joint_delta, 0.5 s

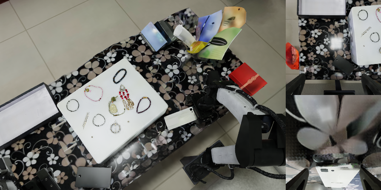R joints -32 90 46 -51 -16 70, 208 -304 14, 7 28 -96, -98 21 -1, 86. L joints 13 76 99 -85 7 12, 272 275 306, 48 0 -88, 0 -100 0, 94. Camera 162 6 837, 28 -19 -94, -55 -83 1

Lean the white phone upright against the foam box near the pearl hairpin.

R498503497494493506429
